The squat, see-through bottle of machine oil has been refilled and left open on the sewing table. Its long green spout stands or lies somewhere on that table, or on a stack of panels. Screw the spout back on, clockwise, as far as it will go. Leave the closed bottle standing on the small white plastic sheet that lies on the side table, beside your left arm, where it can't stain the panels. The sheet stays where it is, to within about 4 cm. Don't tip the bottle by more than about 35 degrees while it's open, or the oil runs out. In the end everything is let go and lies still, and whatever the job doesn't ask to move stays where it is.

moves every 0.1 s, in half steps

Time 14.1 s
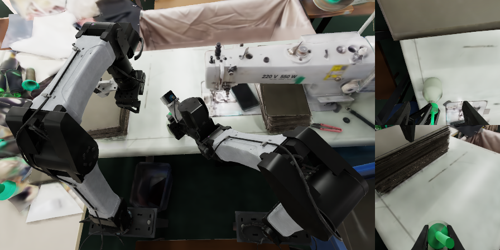C562 R476648339441551562573501568024 L452633342500600499505501600069

R506518492
R506518492
R506516494
R504516494
R504516494
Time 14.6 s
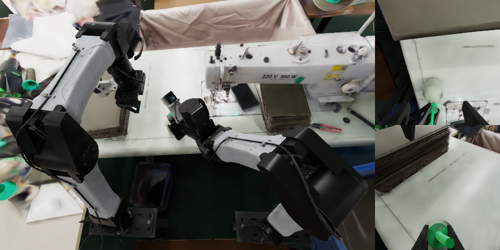C562 R477649339441551562573501568024 L452633342500600499505501600069

R504514494
R502504498
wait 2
R500500498500500498509
hold
R500500498500500500514
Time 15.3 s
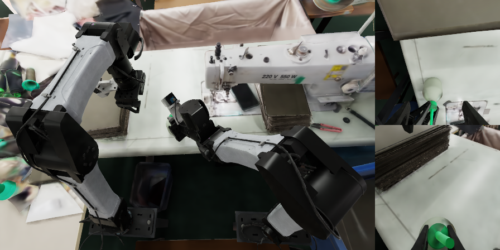C562 R477650339441552562573501568027 L452633342500600499505501600069

hold
R500498500500500500496
R500496502502500500491
R498494502502500502512
R498492502504500502517
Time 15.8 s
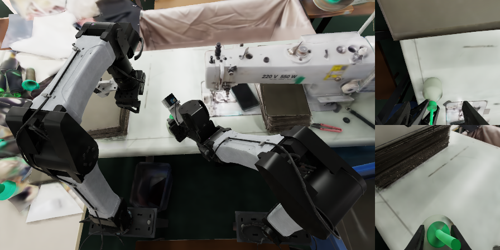C562 R477651338442554561573501568039 L452633342500600499505501600069

R498492502504500502509
R498492502
R498490504
R498490504
R498492504
R498492502
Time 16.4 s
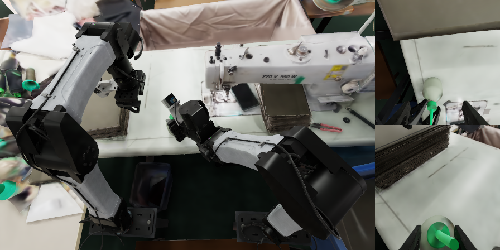C562 R477651338442553562573501568044 L452633342500600499505501600069

R500496502
hold
hold
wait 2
R500500500500496502500
R500500500502494504500
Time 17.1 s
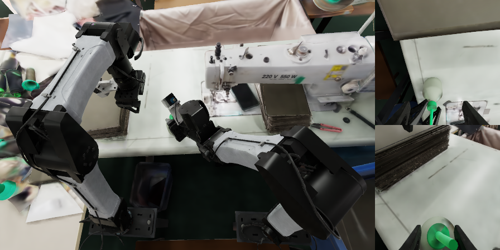C562 R477650338441552562573501568044 L452633342500600499505501600069

R502502498505488510513
R500502496509482514513
R502504500515474521520
R498502502519468527514
R492504500523462529521 L510502499500500500494
